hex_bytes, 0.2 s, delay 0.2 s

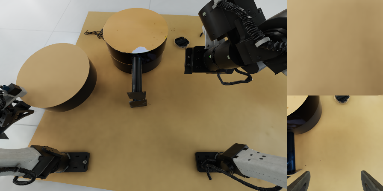R 173 330 258, 1 86 52, 100 -1 -2, 80. L -491 502 170, 33 86 38, 74 1 -67, 39. Camera 572, -1 91 41, 100 1 0

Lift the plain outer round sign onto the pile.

8008008008008008002639487DE7558798B57E0FFF
